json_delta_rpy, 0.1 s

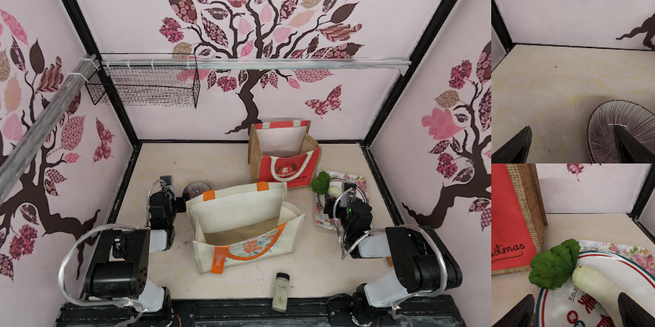R 375 -308 94, 95 -3 -31, -3 -100 1, 83. L 399 313 99, 93 2 -36, 3 -100 3, 81. Camera -124 68 896, 64 -3 -77, -2 -100 2

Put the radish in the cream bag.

{"right": {"position": {"x": 2.0, "y": -4.3, "z": 3.1}, "rotation": {"roll": -3.0, "pitch": 1.5, "yaw": 1.5}, "grip": 0.71}, "left": {"position": {"x": 2.1, "y": -1.3, "z": 2.8}, "rotation": {"roll": -0.6, "pitch": 2.7, "yaw": -1.8}, "grip": 0.65}}
